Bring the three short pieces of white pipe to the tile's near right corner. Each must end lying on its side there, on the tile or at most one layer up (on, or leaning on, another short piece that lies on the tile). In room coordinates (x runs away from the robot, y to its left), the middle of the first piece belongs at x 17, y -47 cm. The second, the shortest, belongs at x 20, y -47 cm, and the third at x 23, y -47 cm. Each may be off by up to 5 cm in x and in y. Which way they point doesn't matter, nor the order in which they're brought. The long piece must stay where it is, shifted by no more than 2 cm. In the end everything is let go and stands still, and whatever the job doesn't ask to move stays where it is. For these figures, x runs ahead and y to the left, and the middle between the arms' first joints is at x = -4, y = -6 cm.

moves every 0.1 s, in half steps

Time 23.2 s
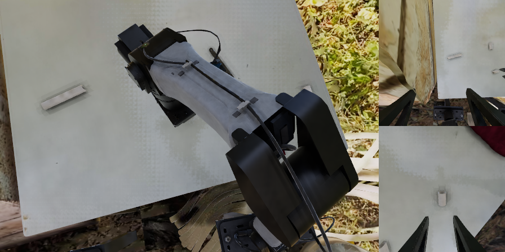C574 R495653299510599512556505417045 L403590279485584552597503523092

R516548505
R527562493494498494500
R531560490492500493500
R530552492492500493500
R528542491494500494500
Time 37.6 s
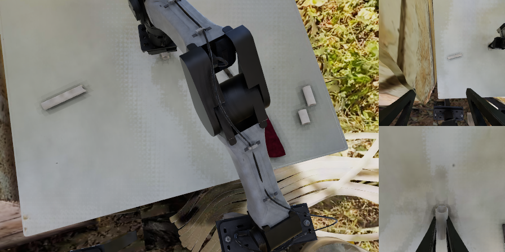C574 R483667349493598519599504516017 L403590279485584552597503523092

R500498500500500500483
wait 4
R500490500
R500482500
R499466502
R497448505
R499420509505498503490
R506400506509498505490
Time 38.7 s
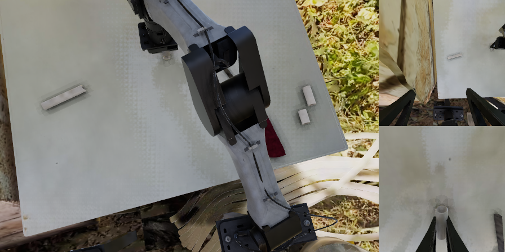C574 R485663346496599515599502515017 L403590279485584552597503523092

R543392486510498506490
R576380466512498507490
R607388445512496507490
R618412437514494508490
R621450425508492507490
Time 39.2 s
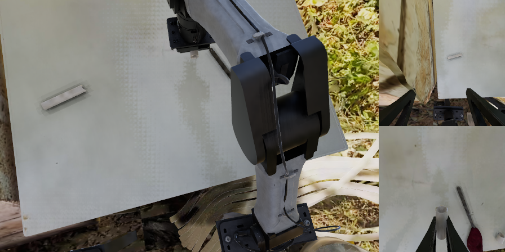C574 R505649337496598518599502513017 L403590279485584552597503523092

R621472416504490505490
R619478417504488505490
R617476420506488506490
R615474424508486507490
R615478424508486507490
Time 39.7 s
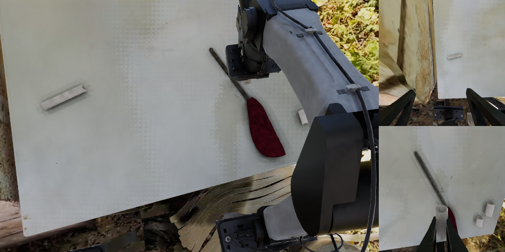C574 R535647319496599516599502511017 L403590279485584552597503523092

R613482423506484506490
R612484424506482506490
R610486423507480504490
R609490421507480504490
R601502423507478504490
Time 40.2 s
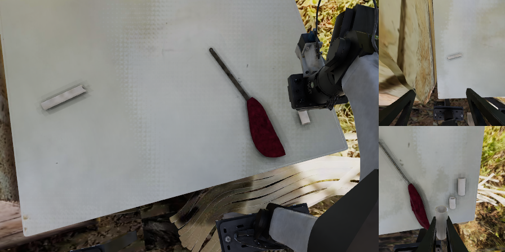C574 R564647302495598517599504509017 L403590279485584552597503523092

R594512430507478504490
R572528445507476504490
R557536459510476503490
R530546476507478504490
R514556485506482506490
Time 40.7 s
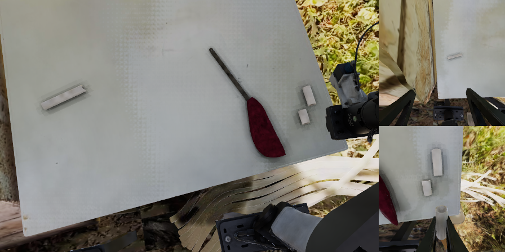C574 R580654291494598518599504514017 L403590279485584552597503523092

R498556496503486506490
R489548498503490506490
R486538504506492506490
R486532504506494506490
R486528504504496505490
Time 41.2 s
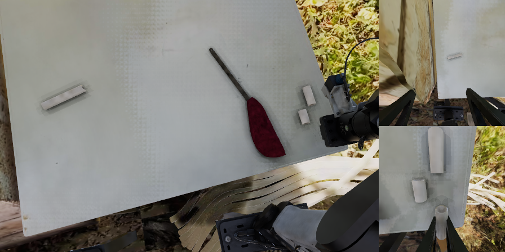C574 R581664290493598518598504518017 L403590279485584552597503523092

R488524505503496506490
R488520505503496506490
R488516505504496505490
R488510505504496505490
R488504505504496505490
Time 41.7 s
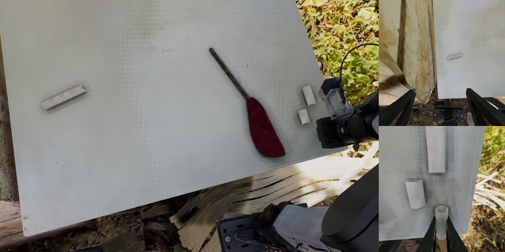C574 R581667290492598517598505518017 L403590279485584552597503523092

R488502505506496506490
R488502505506496506490
R488500505504496505490
R488500505504496505490
R490500506505498503490
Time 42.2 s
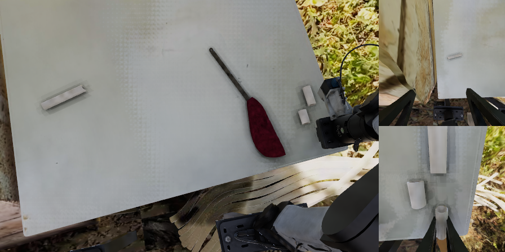C574 R580667290491598518598505519017 L403590279485584552597503523092

R491500504
R493500500
R494500499
R494500499
R496500500
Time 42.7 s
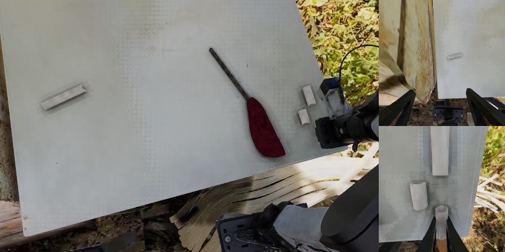C574 R580667290491598519598506519017 L403590279485584552597503523092

hold
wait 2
R500500500499500502538
R498500499499500502538
R500500500500500500528
R504500500
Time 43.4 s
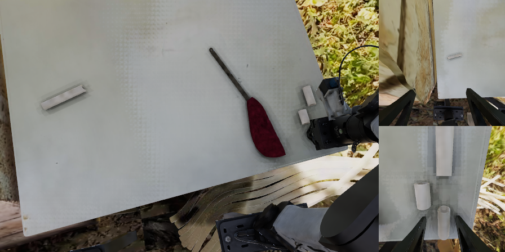C574 R579667290489597520598507520054 L403590279485584552597503523092

R505500499
R507500500
R507500500
R507494500
R506486501
R505472503
R509460505
R515436514501500494500
R524414526506500490500
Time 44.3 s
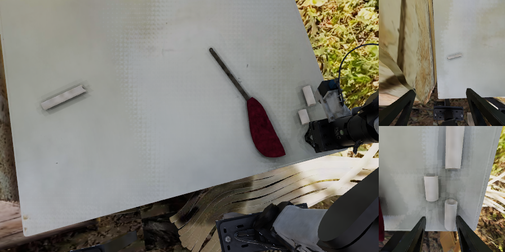C574 R577664288485598515597512519054 L403590279485584552597503523092

R526390534510500487500
R522378534510500487500
R520382533510502487500
R519390530510502487500
R518412525509502489500
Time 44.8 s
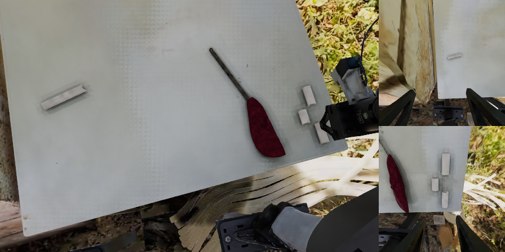C574 R578645291486598516597510520055 L403590279485584552597503523092

R516426521508502491500
R513446517508502491500
R513460517508502491500
R511468513505502491500
R511470513505502491500
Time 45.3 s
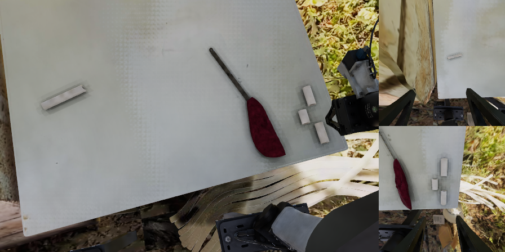C574 R578641292487598517597510520055 L403590279485584552597503523092

R511470513505502491500
R511472513505502491500
R508478510506502494500
R504486505
R503492502
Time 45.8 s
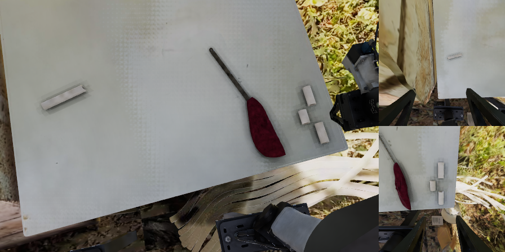C574 R580638293490598520598506520055 L403590279485584552597503523092

R502496501
hold
hold
hold
hold
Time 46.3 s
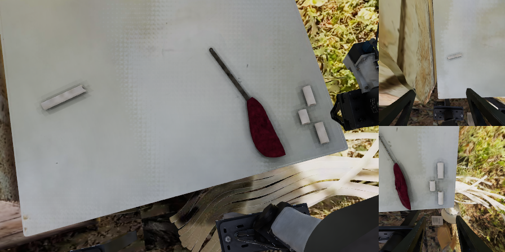C574 R580637293490598520598506519055 L403590279485584552597503523092

hold
hold
hold
hold
hold
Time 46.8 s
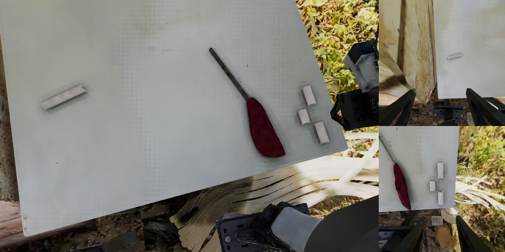C574 R580637293490598520598506519055 L403590279485584552597503523092

hold
hold
hold
hold
hold
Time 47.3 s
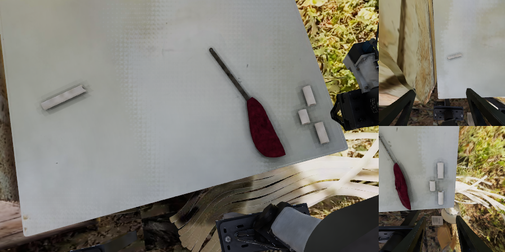C574 R580637293490598520598506519055 L403590279485584552597503523092

done
